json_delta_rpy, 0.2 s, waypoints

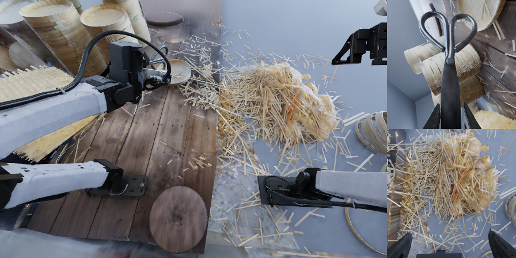R 274 -359 321, 50 -2 -86, -1 -100 1, 92. L 372 256 219, 89 27 -38, -44 21 -87, 25. Camera -68 20 573, 48 5 -88, 5 -100 -3

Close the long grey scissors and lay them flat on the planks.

{"right": {"position": {"x": 0.1, "y": 0.0, "z": 0.2}, "rotation": {"roll": 0.0, "pitch": -0.1, "yaw": 0.0}}, "left": {"position": {"x": -3.8, "y": 1.5, "z": 6.6}, "rotation": {"roll": 1.0, "pitch": -0.9, "yaw": 0.9}, "grip": 0.00}}
